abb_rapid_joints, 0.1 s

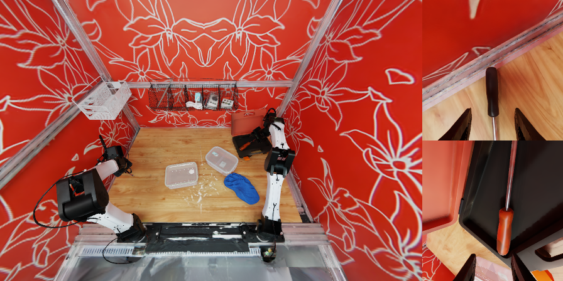R joints -11 146 144 -75 -27 41, 539 -343 95, 30 39 -87, -69 -54 -48, 38. L joints 25 96 54 -16 -20 -28, 333 514 55, 30 50 -81, 86 -52 0, 50. Camera -61 -56 790, 65 0 -76, 0 -100 -1
T_ROB_R: MoveAbsJ [-11.1,145.9,144.4,-75.1,-27.1,41.0], vmax, fine, tool0;
T_ROB_R: g_MoveTo 37.5;
T_ROB_L: MoveAbsJ [25.3,96.5,54.1,-16.2,-20.0,-28.4], vmax, fine, tool0;
T_ROB_L: g_MoveTo 49.5;

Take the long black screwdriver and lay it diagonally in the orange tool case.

T_ROB_R: g_MoveTo 37.3;
T_ROB_L: MoveAbsJ [25.2,96.2,54.1,-15.6,-20.7,-28.3], vmax, fine, tool0;
T_ROB_L: g_MoveTo 50.3;
